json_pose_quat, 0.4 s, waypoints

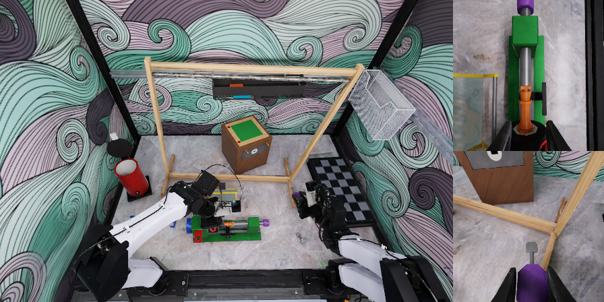R 298 -228 103, 86 35 -38, 36 -93 -4, 29. L 183 84 126, 1 -48 -88, -100 -3 1, 35. Camera -128 68 888, 65 0 -76, -1 -100 0
{"right": {"position": [0.298, -0.228, 0.103], "rotation": [0.119, -0.817, -0.144, -0.546], "gripper": 0.029}, "left": {"position": [0.183, 0.084, 0.126], "rotation": [0.175, 0.694, -0.676, 0.176], "gripper": 0.035}}

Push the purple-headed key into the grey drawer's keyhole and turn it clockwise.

{"right": {"position": [0.417, -0.112, 0.152], "rotation": [0.103, -0.832, -0.178, -0.515], "gripper": 0.000}, "left": {"gripper": 0.034}}
